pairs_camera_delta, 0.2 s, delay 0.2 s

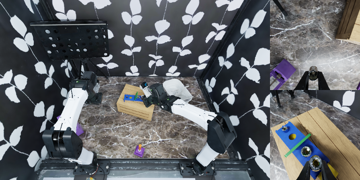R 57 50 856, -49 -6 87, 78 -48 40, 22. L -236 74 788, 0 38 92, 100 4 -2, 16. Camera 871, 1 -63 -78

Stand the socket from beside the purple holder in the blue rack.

R: position x=-3 y=+8 z=+12 rotation rx=+3.5 ry=-2.6 rz=+2.1 grip=-10 | L: grip=-7
